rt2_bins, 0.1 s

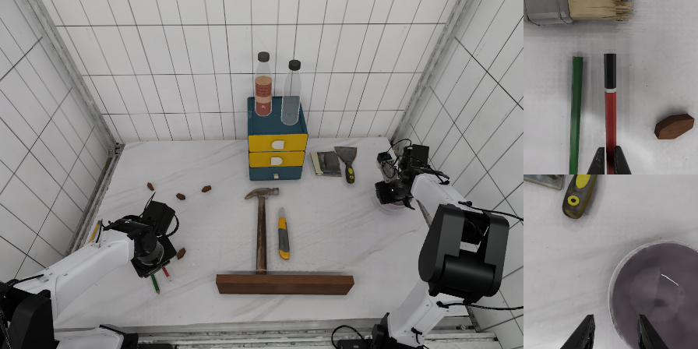R 422 -411 90, 49 -5 -87, 15 -98 14, 36. L 229 266 44, 19 12 -98, 59 -80 2, 6. Camera -93 -14 805, 64 -1 -77, -2 -100 0

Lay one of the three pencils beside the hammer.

0 128 128 128 128 128 128 156 128 128 130 128 129 128 255
